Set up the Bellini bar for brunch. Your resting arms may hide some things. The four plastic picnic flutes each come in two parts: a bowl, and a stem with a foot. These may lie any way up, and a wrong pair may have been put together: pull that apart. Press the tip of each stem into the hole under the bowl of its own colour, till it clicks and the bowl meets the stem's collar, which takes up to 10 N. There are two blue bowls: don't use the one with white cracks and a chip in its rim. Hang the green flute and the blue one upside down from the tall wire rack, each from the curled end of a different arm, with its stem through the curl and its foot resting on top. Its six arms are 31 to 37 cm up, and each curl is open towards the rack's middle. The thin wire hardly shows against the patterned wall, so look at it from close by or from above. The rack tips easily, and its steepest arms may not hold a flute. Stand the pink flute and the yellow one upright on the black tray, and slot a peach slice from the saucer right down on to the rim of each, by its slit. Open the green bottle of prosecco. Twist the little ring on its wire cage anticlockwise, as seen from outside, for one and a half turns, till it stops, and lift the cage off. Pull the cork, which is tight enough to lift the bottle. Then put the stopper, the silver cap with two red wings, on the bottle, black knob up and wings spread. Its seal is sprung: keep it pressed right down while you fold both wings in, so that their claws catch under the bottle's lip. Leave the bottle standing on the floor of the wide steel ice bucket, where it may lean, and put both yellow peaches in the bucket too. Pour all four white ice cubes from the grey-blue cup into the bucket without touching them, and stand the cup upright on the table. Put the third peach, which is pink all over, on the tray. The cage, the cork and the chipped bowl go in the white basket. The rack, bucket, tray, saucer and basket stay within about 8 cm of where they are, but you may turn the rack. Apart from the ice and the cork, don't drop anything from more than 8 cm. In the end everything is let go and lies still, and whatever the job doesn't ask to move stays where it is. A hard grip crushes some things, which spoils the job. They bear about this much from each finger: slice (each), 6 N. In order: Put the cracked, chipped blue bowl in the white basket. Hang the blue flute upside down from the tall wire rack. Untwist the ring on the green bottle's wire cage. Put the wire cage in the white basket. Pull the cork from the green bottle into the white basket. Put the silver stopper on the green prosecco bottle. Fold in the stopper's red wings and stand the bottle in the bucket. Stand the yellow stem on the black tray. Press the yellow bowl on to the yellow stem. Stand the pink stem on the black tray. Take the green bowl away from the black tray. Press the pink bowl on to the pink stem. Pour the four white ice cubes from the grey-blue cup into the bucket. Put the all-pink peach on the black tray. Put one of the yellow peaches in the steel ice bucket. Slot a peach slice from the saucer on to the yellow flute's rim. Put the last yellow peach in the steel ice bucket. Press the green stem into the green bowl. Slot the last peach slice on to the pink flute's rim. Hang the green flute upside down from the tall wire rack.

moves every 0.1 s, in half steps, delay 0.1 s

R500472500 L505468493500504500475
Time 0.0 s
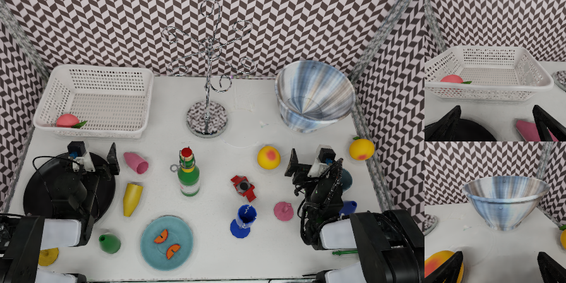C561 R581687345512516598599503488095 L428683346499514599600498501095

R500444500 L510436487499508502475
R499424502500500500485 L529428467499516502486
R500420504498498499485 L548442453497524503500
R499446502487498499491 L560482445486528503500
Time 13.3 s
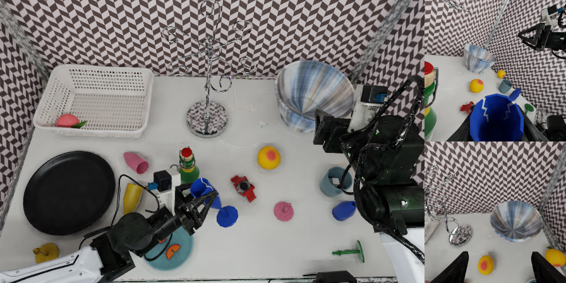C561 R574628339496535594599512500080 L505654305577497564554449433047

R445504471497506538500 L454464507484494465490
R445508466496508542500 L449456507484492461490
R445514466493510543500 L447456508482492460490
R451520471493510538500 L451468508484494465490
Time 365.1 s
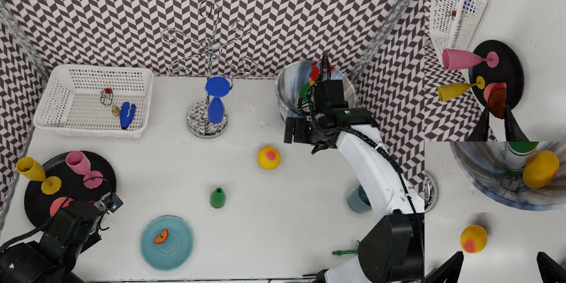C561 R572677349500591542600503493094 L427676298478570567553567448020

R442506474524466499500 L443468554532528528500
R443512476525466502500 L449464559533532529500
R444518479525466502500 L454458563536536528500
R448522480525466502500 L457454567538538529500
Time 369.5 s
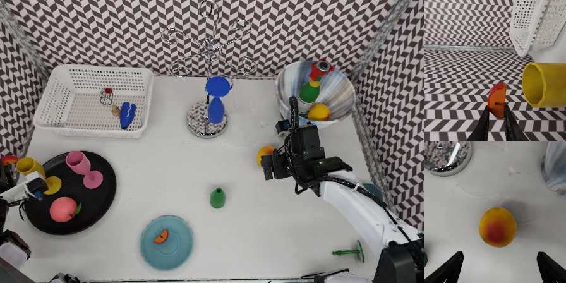C561 R557694342486584552597500526094 L380667323480504598506600497020

R491526531 L500514500
R490514535506502502500 L501508498501500507500
R491510531506502502500 L501506498501500507500
R492512529 L501508498501500507500
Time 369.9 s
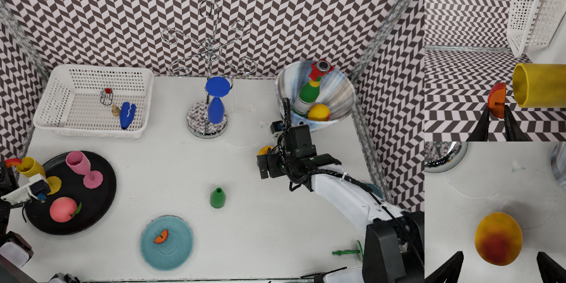C561 R556700344487586550597500526094 L380670323481505598506600496020

R492504529508502501500 L500506500501500507500
R492502529508502501500 L500508500501500507500
R494500524506502500500 L500504500501500507500
R497500523 L500500500501500507500
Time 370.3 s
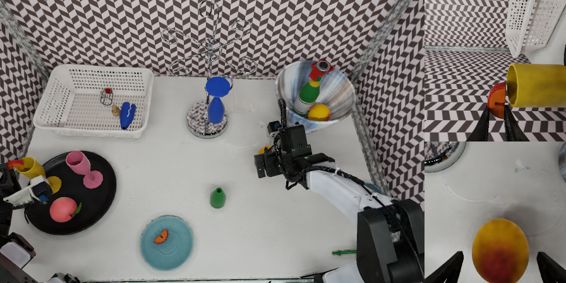C561 R555703347486585551596500526094 L380671323481504598505600497020

R500500522 L500498500501500507500
R499502523
R499504523
R499500523
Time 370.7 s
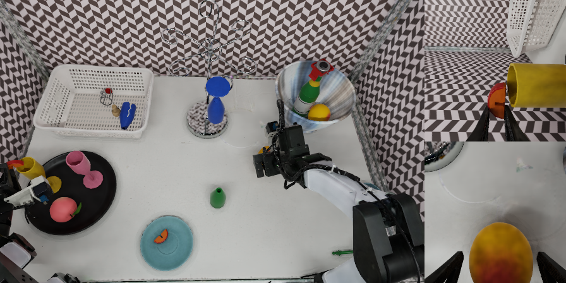C561 R555705348486585550596500526094 L380671323481503598504600498020

R498494521506502502500
R499488519506502502500
R499486517506502502460
R500486515504504502460
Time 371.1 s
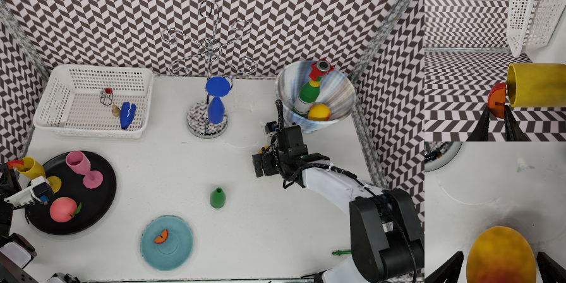C561 R554706349486585551596500526076 L380671323481503598503600498020

R501488513504504502460
R501488513504504502460
R501488513504502502460
R501488513504502502460
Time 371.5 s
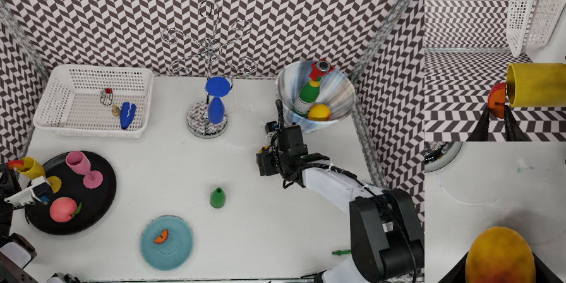C561 R554706349486585551596500527068 L380671323481503598502600498020

R501488513
R501488513
R501488513
R501488513
R500490511
R500494506
hold
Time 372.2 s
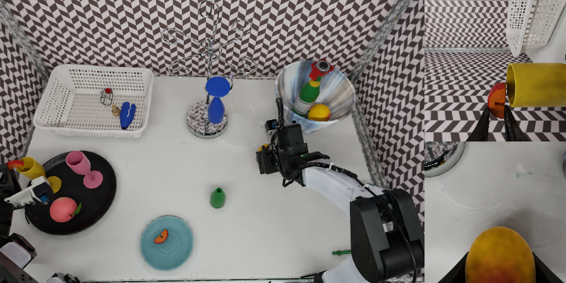C561 R554705350486584552596500527068 L380671323481503598502600498020

hold
hold
hold
hold
hold
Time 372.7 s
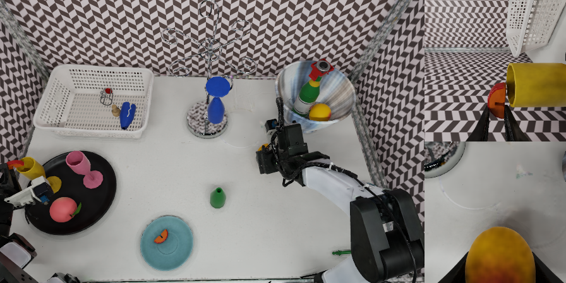C561 R554705350486584552596500526068 L380671323481503598502600498020

hold
hold
hold
hold
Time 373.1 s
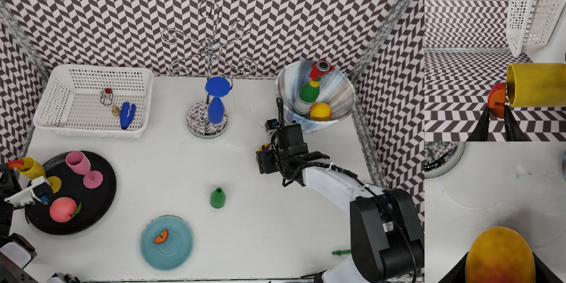C561 R554705350486584552597500526068 L380671323481503598502600498020

hold
hold
hold
hold
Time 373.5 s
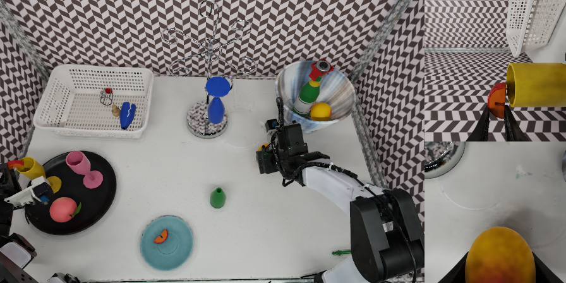C561 R554705350486584552597500526068 L380671323481503598502600498020

hold
hold
hold
hold
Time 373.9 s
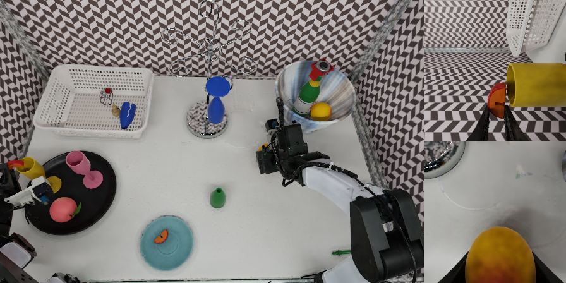C561 R554705350486584552597500526068 L380671323481503598502600498020

hold
hold
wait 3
R501472498 L500502500
R502444496 L500506500
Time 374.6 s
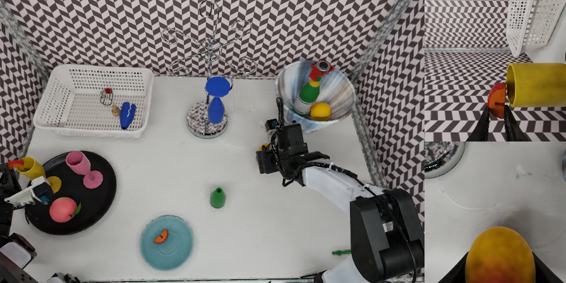C561 R554704350486584552597500526068 L380671323481503598502600498020

R500420494 L500510500
R501404487 L498508499
R508400482498508499490 L498504499
R514404478494514500490 L500498500505498504500
